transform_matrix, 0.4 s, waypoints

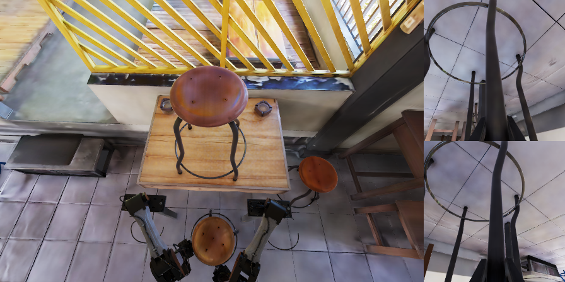R -311 -77 -394, 31 25 -92, -65 76 -1, 20. L -192 101 -396, 26 -28 -92, 84 54 7, 21. Camera -119 -40 942, 46 3 -89, 4 -100 -1
right matrix: -0.694 -0.651 0.307 -0.311 -0.603 0.759 0.247 -0.077 -0.394 -0.014 -0.919 -0.394; gripper: 0.020
left matrix: -0.477 0.841 0.257 -0.192 0.795 0.537 -0.281 0.101 -0.374 0.070 -0.925 -0.396; gripper: 0.021

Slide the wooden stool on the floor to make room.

right matrix: -0.706 -0.669 0.232 -0.342 -0.627 0.743 0.235 -0.080 -0.330 0.020 -0.944 -0.393; gripper: 0.000
left matrix: -0.489 0.849 0.199 -0.220 0.808 0.527 -0.264 0.091 -0.329 0.032 -0.944 -0.397; gripper: 0.000
